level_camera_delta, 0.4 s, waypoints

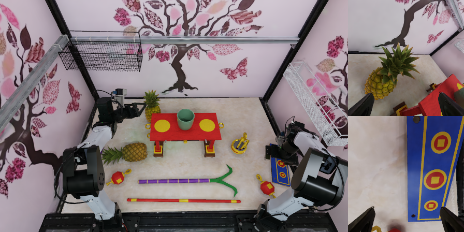R 508 817 387, 5 100 6, 96 -3 -27, 91. L -177 657 605, 64 24 73, 71 -55 -44, 91. Camera 880, 0 77 63, 100 0 0

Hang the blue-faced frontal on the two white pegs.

R542515493494500504501 L471557528551533514501
